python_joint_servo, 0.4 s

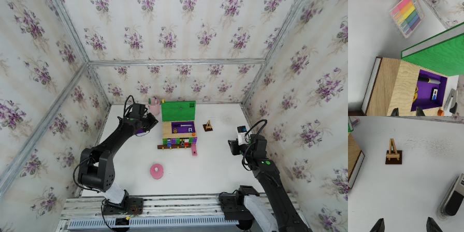R joints -5 46 34 -26 -10 -8, 277 -297 180, 80 11 -59, 13 -99 0, 49. L joints -14 94 72 -26 18 -52, 417 146 182, 54 -46 -70, 30 -67 68, 19. Camera -118 48 884, 64 -2 -77, -2 -100 0
right.servo_j([-0.088, 0.799, 0.592, -0.453, -0.168, -0.137])
right.gripper.move(0.049)
left.servo_j([-0.239, 1.648, 1.261, -0.455, 0.314, -0.912])
left.gripper.move(0.019)

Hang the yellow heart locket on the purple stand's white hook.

right.gripper.move(0.050)
left.servo_j([-0.461, 1.847, 1.559, -0.764, 0.023, -0.767])
left.gripper.move(0.020)
